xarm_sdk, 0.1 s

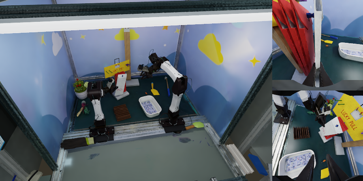R 280 -73 331, 20 70 -69, 96 -1 28, 33. L 384 148 166, 45 -88 -15, -89 -46 -3, 9. Camera -795 143 1051, 77 -12 -62, -15 -99 0
right.set_servo_cartesian([280.4, -73.2, 331.0, 157.7, -42.1, 105.0])
right.set_gripper_position(305)
left.set_servo_cartesian([384.4, 148.2, 165.6, -169.4, -81.0, -73.4])
left.set_gripper_position(78)

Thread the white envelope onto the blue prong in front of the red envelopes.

right.set_servo_cartesian([280.1, -73.2, 331.0, 157.8, -42.2, 105.0])
left.set_servo_cartesian([393.7, 145.3, 169.7, -155.5, -85.2, -87.2])
left.set_gripper_position(0)
